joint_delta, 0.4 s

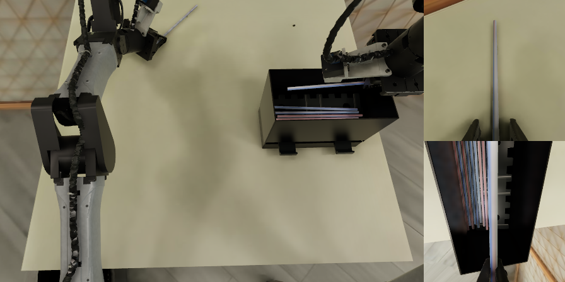R joints -4 106 109 -82 0 -92, 381 -256 216, 20 -2 -98, 98 -2 20, 6. L joints 1 163 139 -21 32 26, 677 147 13, 61 -53 -59, -65 -76 2, 30. Camera 101 44 654, 38 -4 -92, -5 -100 2

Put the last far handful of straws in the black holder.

R500500501500500500497 L496527513501498499501
